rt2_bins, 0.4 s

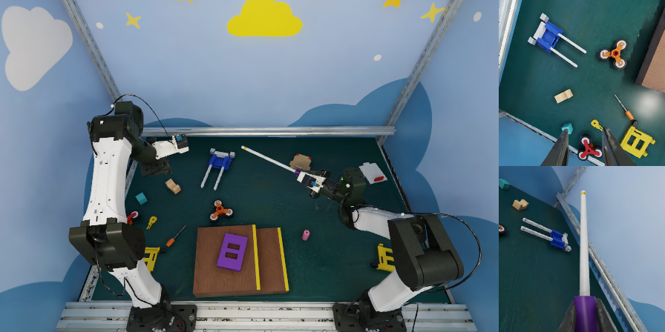R 405 -125 194, 64 75 -13, 62 -42 66, 20. L 362 296 287, 31 -26 -91, -90 -38 -20, 30. Camera -126 36 892, 63 1 -78, 0 -100 -1

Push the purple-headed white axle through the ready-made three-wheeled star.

0 128 128 128 128 128 128 255 127 161 113 141 138 146 171
